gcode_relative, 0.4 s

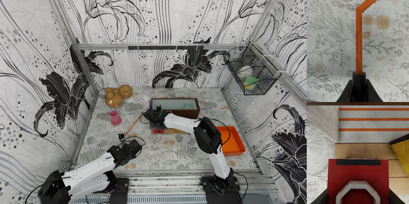R 353 27 64, 47 -2 -88, -4 -100 1, 68. L 162 224 65, 46 8 -88, 27 -96 5, 17. Camera -146 69 908, 64 -1 -77, -2 -100 0

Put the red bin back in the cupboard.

T1 G91 G1 X-0.5 Y-2.6 Z-10.4 A-0.3 B0.4 C-0.4 S57.6
T2 G91 G1 X0.0 Y0.0 Z0.0 A0.0 B0.0 C0.0 S0.0
